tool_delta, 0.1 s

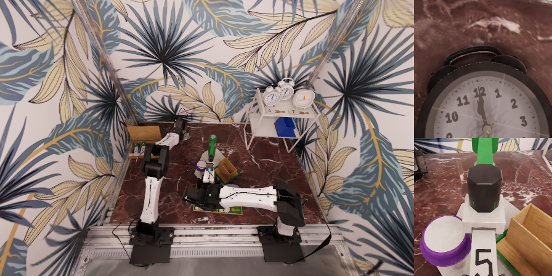R 32 714 336, 8 43 90, 100 0 -9, 20. L -176 858 689, -15 77 62, 97 -1 24, 90. Camera 887, 2 79 62, 100 -3 0

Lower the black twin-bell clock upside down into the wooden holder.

R500500500500500500486 L499500512500499501501
